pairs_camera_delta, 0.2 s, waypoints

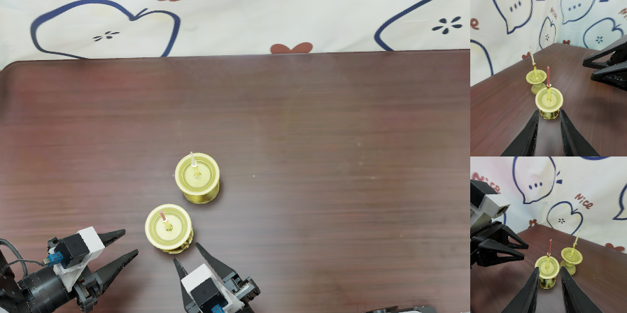R -60 139 648, -58 -72 38, 81 -58 14, 33. L -161 129 689, 77 -42 48, 58 77 -26, 33. Camera 825, 0 -33 -95

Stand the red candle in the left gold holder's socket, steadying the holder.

R: position x=+0 y=-2 z=-4 rotation rx=-0.3 ry=-1.6 rz=+0.8 grip=+1 | L: position x=-1 y=+2 z=+3 rotation rx=-1.4 ry=-0.4 rz=-0.1 grip=+1
